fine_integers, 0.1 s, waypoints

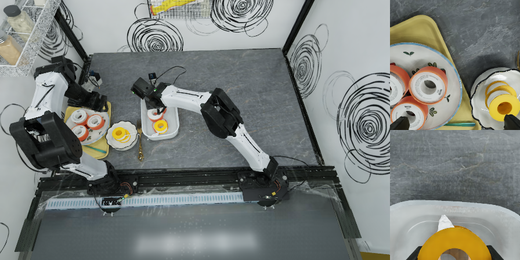R 378 128 65, 61 10 -79, 18 -98 1, 57. L 287 368 151, 18 -6 -98, -26 -96 1, 89. Camera -191 -21 841, 46 -2 -89, -4 -100 0
37760,12802,6471,-29145,-2669,-10109,5671,28679,36830,15068,30634,-4081,2977,8918

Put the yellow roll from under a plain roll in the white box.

37776,12738,5777,-29158,-2689,-10155,1666,28620,36812,15067,30694,-3978,3028,8998
